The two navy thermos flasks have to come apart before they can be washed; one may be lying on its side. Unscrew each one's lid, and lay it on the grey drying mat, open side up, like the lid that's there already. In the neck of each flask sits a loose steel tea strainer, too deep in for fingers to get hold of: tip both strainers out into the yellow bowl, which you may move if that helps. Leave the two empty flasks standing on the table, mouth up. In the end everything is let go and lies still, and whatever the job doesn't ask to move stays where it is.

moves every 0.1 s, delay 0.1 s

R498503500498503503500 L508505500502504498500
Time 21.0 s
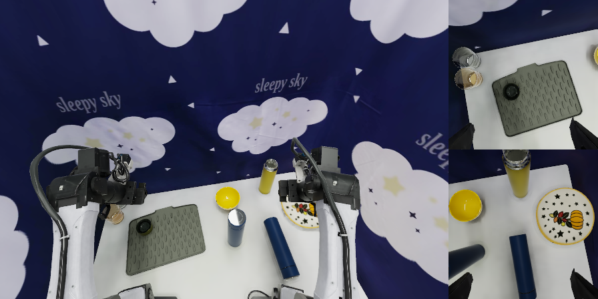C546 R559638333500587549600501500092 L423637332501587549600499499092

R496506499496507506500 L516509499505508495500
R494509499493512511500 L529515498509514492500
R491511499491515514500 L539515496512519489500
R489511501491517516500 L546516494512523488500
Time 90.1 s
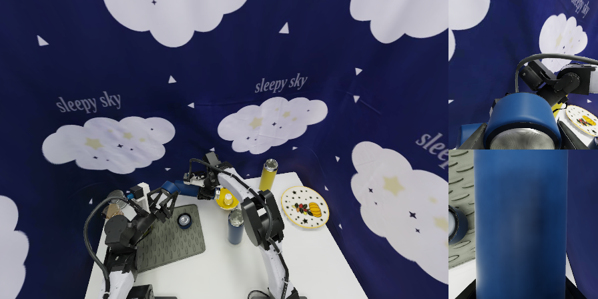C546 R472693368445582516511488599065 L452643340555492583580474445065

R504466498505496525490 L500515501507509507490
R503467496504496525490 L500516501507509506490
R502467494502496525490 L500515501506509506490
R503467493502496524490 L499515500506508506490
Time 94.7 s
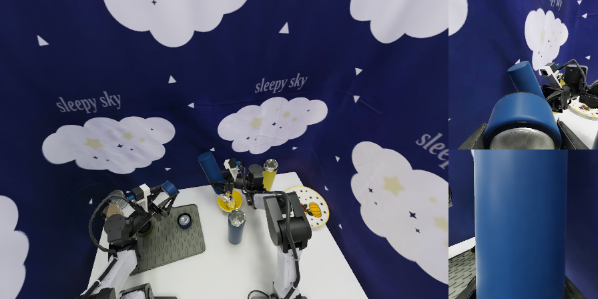C546 R488668371404504526526527593065 L451647342567485573573492432065

R519468489481509506490
R526470489481510506490
R530470490482510506490
R530469489482510507490
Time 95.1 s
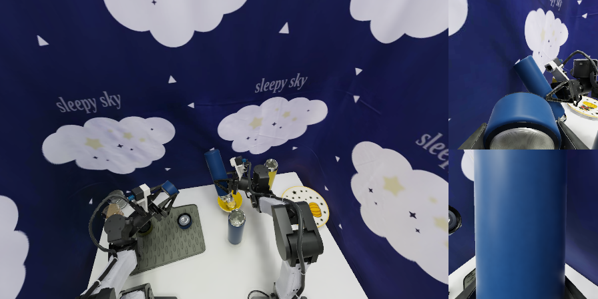C546 R496664367406508534533552579065 L451647342567485573573492432065

R529470489483510507490
R528472489483509507490
R527473490483509507490
R526474491483509507490
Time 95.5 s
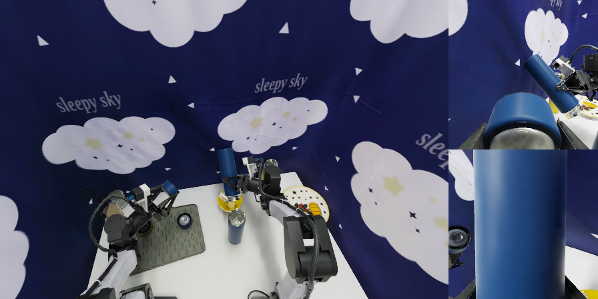C546 R506661365410512542537573558065 L451647342567485573573492432065

R524475491484509507490
R521476492485508507490
R519477493485508507490
R516479494484508507490
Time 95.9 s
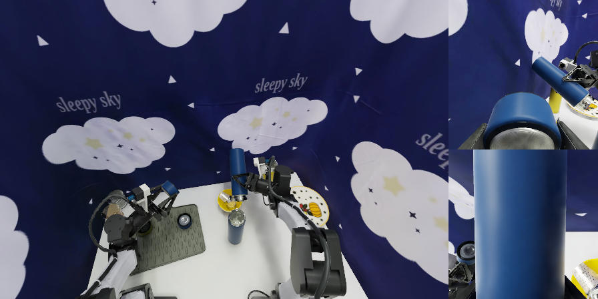C546 R514660363413518547535588532065 L451647342567485573573492432065

R514477496485508507490
R511474497487508507490
R510472498488508506490
R508470498489508506490
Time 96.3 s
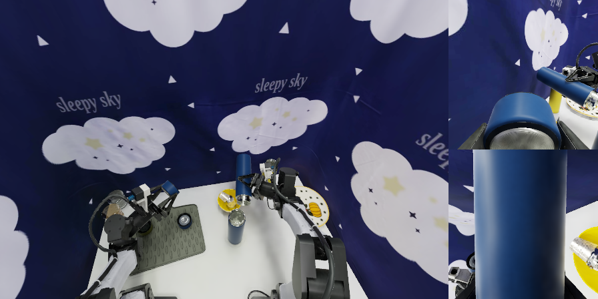C546 R518663360416526549530595501065 L451647342567485573573492432065

R507470498490508506490
R506471498490508506490
R506472497489508506490
R506474497489507506490
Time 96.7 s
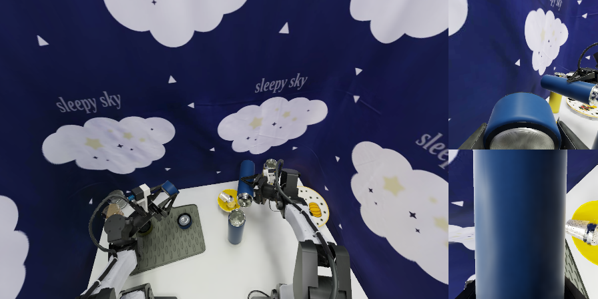C546 R521665358420534549521593471065 L451647342567485573573492432065

R506475497489507506490
R506476497490507506490
R505477496490506507490
R506479496489506507490
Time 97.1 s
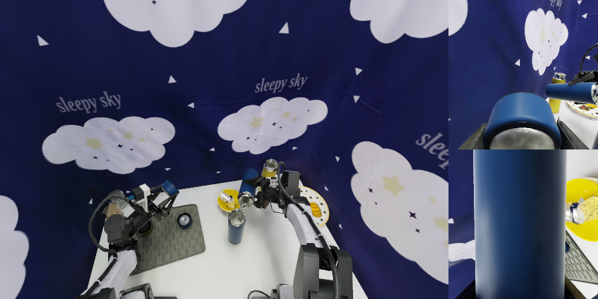C546 R523668355421540547511584447065 L451647342567485573573492432065

R506480495489506507490
R507482496489505507490
R507484496489505508490
R508486496489505508490
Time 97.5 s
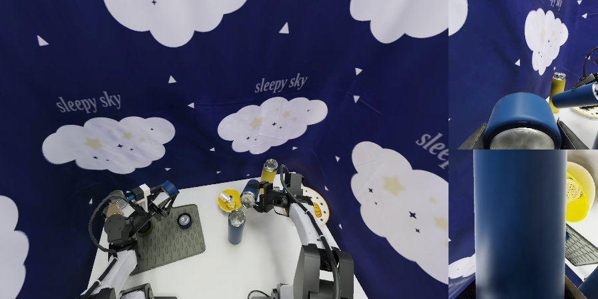C546 R525670351422545543501571429065 L451647342567485573573492432065

R507490495488504509490
R507492495487503510490
R506494496487503511490
R505493497488503512490
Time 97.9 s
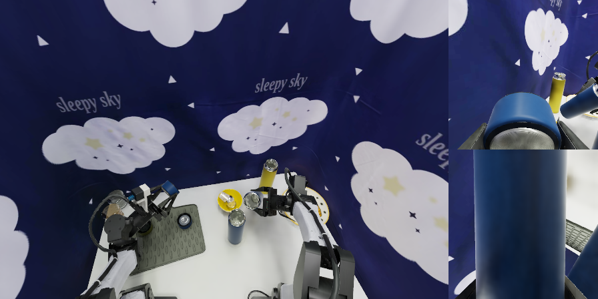C546 R529676346421549537489548413065 L451647342567485573573492432065

R505493497488503512490
R505493498487502513490
R505493499488502513490
R504492501489503513490
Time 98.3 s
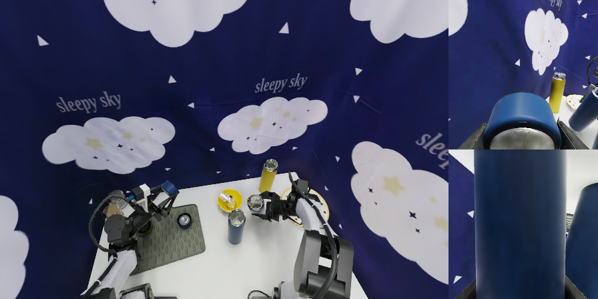C546 R531681342418550530481525405065 L451647342567485573573492432065

R503491503489503513490
R501490505488503514490
R500490508488503514490
R499491510495502510490
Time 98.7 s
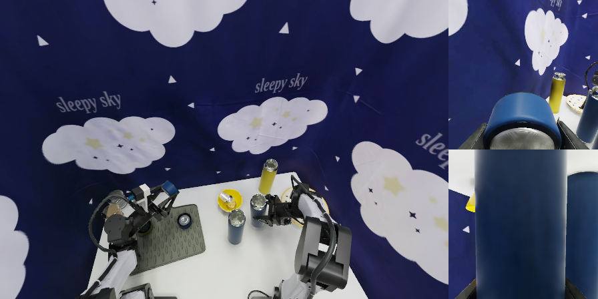C546 R533684340414547522475501403065 L451647342567485573573492432065

R499492511501502507490
R499492510505501505490
R499491509505501505490
R499493508505501505490
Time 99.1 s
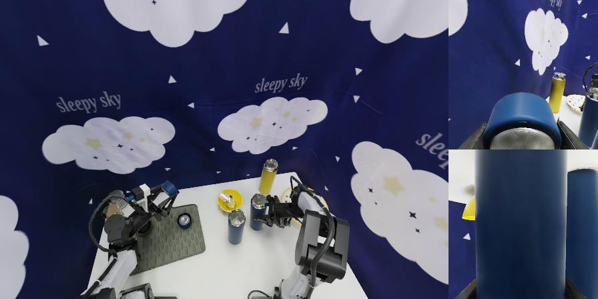C546 R533686341413545521475496403065 L451647342567485573573492432065

R498496507505501504490
R498497506504501504490
R498499503503500504490
R497501501502500504490
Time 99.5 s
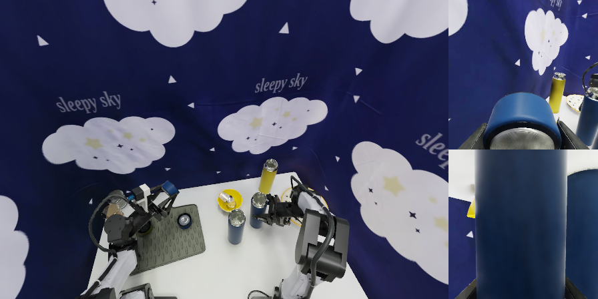C546 R533686342413543523474499404065 L451647342567485573573492432065

R497501501502500503490
R497500500
R498500500
R498500500
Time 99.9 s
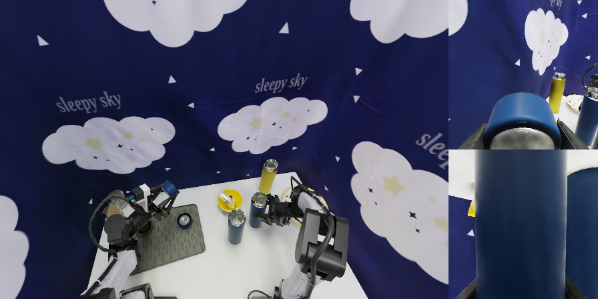C546 R533686343413542524473499404065 L451647342567485573573492432065

R498500500
R498500500
R498500500
R498500500
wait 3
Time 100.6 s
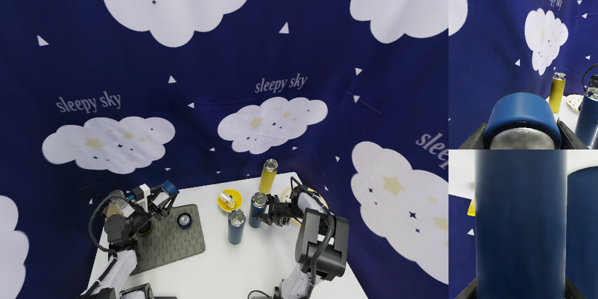C546 R533686343412541524473499404065 L451647342567485573573492432065

hold
R499500500500500500528
R500500500500500500528
R500500500500500500523
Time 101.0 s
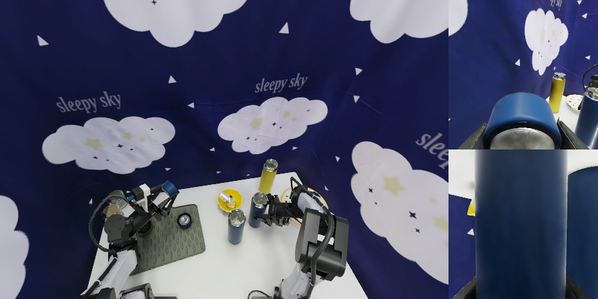C546 R533686343412541524473500404091 L451647342567485573573492432065

hold
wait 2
R507496498
R513492496
R524485496
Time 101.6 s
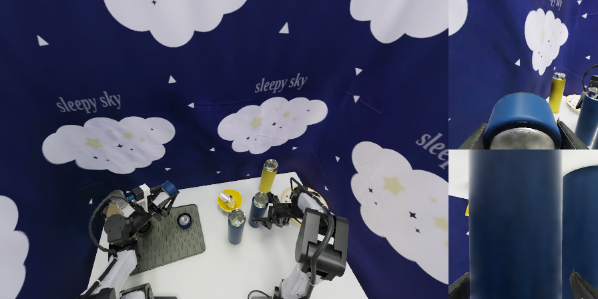C546 R533686340411540522473494404091 L451647342567485573573492432065

R534478500506499497500
R535475502513497494500
R532477501518495491500
R522473501524493489500
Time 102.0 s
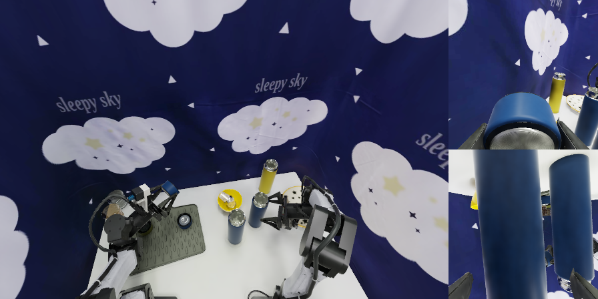C546 R542678339411538524472495404091 L451647342567485573573492432065

R515468502527492487500
R506461501528491487500
R501453499529491486500
R493450498529491487500
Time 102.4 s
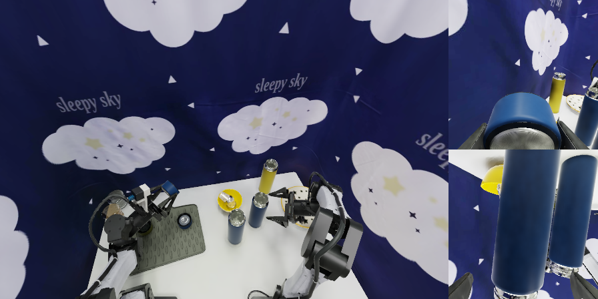C546 R544669339412539526479518404091 L451647342567485573573492432065

R486452497528490488500
R478455499526490490500
R470457500525488491500
R466459503525488493500
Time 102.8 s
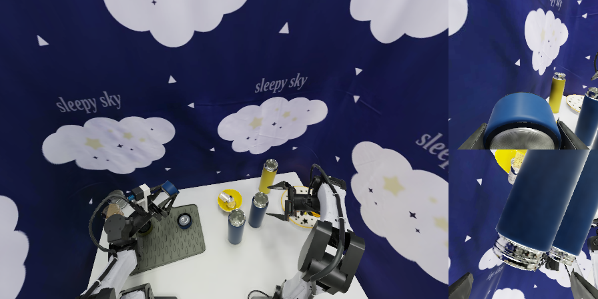C546 R538657338413541527491541409091 L451647342567485573573492432065

R465461506525488494500
R462464507524489496500
R460466507522489497500
R458470504519489499500
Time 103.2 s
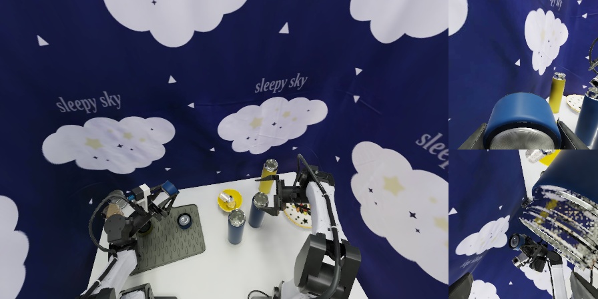C546 R526650341411539525507564423091 L451647342567485573573492432065

R458474502516489500500
R457479500514489501500
R456484498513489502500
R456489496511490503500
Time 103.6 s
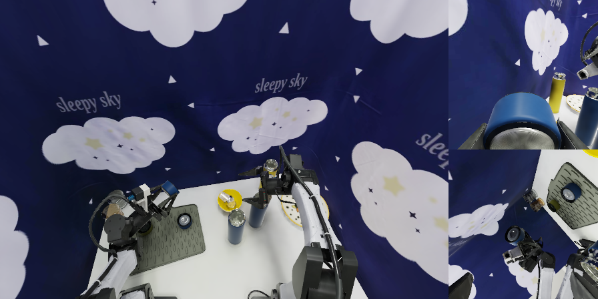C546 R512645345409535520517579441091 L451647342567485573573492432065

R456492495510490503500
R457493494509490503500
R457494494509490502500
R458495495509491502500
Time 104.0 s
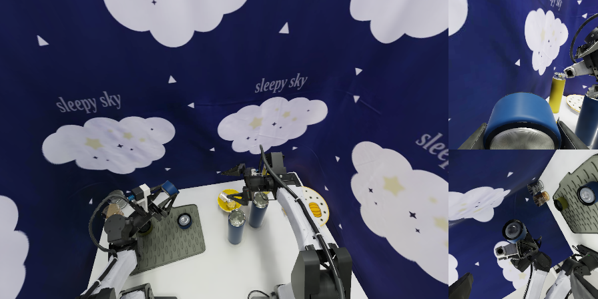C546 R497644345405529513521588457091 L451647342567485573573492432065

R458498497510491502500
R458503499509492502500
R458507501508492501500
R459509501509493501500
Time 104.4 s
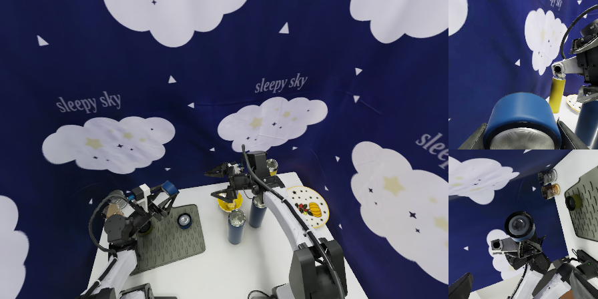C546 R483643344403523504521595475091 L451647342567485573573492432065

R459508502511493501500
R459507501513493502500
R458508502515492503500
R462506502515493504500
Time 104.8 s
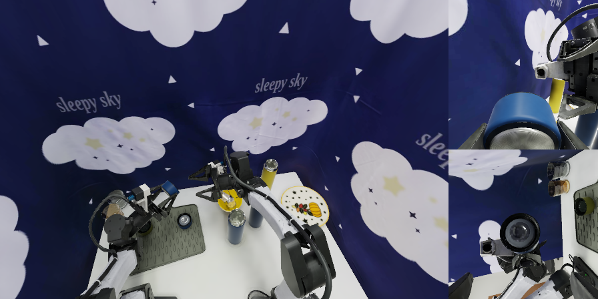C546 R469645344402518496518598492091 L451647342567485573573492432065

R466504501515493504500
R470500501511497502500
R472497501507499501500
R474492503506501501500
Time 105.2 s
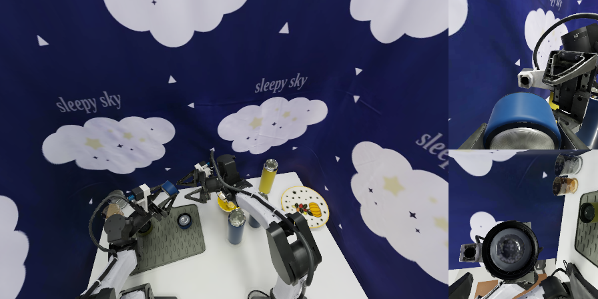C546 R458650342402516488516599502091 L451647342567485573573492432065

R482488506506503501500
R485488507505504501500
R485488507504504501500
R484489507503503501500
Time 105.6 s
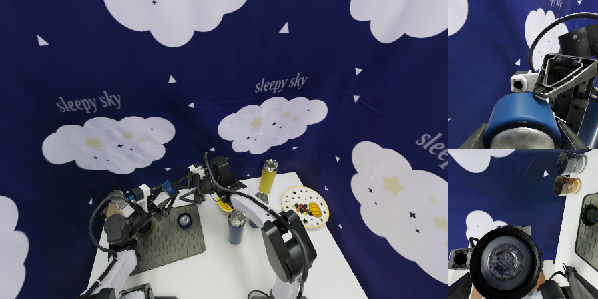C546 R455650342402516489516599504091 L451647342567485573573492432065

R484489507503503501500
R485489507503504501500
R485489506503504501500
R485490506503503501500
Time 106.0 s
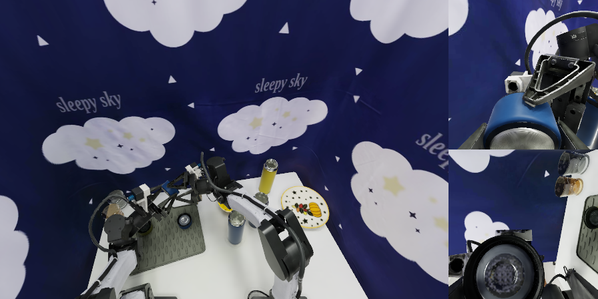C546 R451651342402516489516599504091 L451647342567485573573492432065

R488489507503503501500
R491489507503503501500
R493488507503503501500
R493488506503503501500
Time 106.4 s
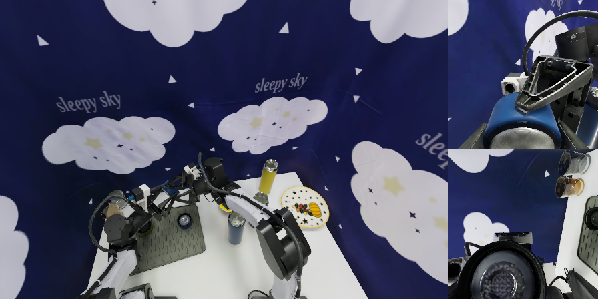C546 R450651342402516489516599504091 L451648342567485573573492432065

R493488506503503501500
R495490505502503501500
R498493503
R499496502
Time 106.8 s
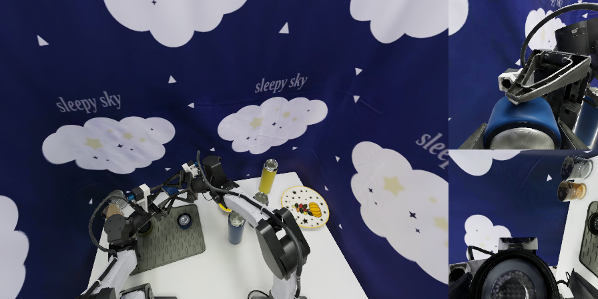C546 R448649343402516492516599505091 L451648342567486573573492432065

R500497501
R500497500
R500498499
hold
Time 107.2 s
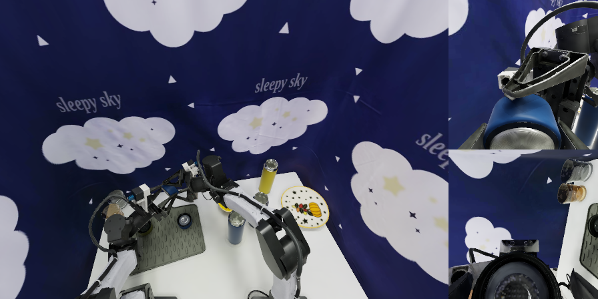C546 R448648343402516492516599505091 L451648342567485573573492432065

hold
R500499499501500500460
R500499499501500500460
R500499499501500500460
R501500499500500500460
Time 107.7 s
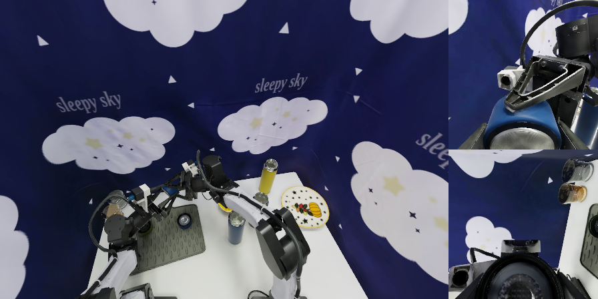C546 R448648343402516492515599506064 L451648342567486573573492432065

R501500499500500500460
R501500499500500500460
L500499500501500500528
L500499500501500500528
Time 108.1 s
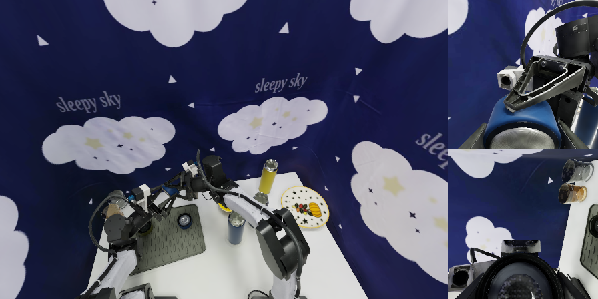C546 R448648343402516492515599506064 L451647342567485573573492432068

L500500500500500500522
L500502501
L500502501
hold
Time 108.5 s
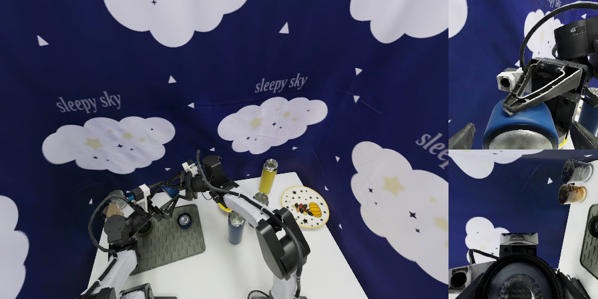C546 R448648344402516493515599506064 L451647342567485573573493432091

L494502494
L488504487
R498508495504499498490 L483505480
R496516491509498495490 L484509476497501499500
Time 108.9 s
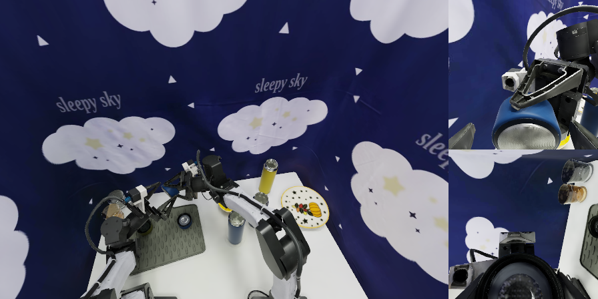C546 R448648343402516493515599507064 L446646340565484574575495434091

R493527485514498491490 L482502478493500495500
R492533483519498490490 L480493479491499492500
R492534483523497489490 L481483483489498486500
R493534484525497488490 L484479487486498482500
